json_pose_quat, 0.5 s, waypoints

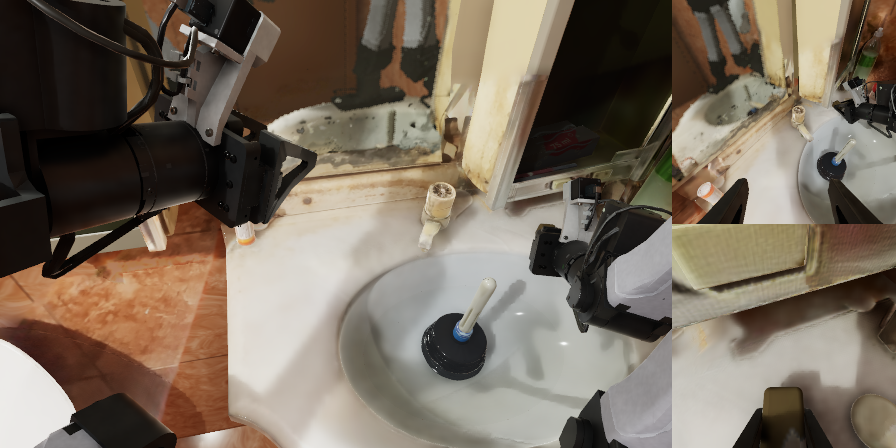R 362 -316 19, 86 -8 -51, -10 -100 0, 26. L 212 80 314, 71 -58 -39, -63 -78 0, 59. Camera -84 22 543, 67 2 -74, 2 -100 0
{"right": {"position": [0.362, -0.316, 0.019], "rotation": [0.024, 0.868, -0.043, 0.495], "gripper": 0.026}, "left": {"position": [0.212, 0.080, 0.314], "rotation": [0.186, 0.788, -0.277, 0.518], "gripper": 0.059}}

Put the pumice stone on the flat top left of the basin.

{"right": {"gripper": 0.019}, "left": {"position": [0.207, 0.089, 0.334], "rotation": [0.189, 0.787, -0.289, 0.512], "gripper": 0.060}}
